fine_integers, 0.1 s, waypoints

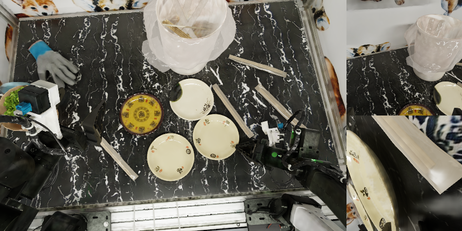R 190 -220 21, 35 69 -63, -33 -54 -77, 25. L 290 182 317, 87 -37 -31, -38 -92 5, 92. Camera 136 0 746, 24 -1 -97, -7 -100 -1
19049,-22014,2091,-21896,5794,-2257,2485,28951,18167,31708,23113,-4144,16618,9200

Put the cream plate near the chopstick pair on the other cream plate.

19750,-21349,1220,-22207,5893,-2579,2446,28952,18167,31716,23111,-4143,16620,9200
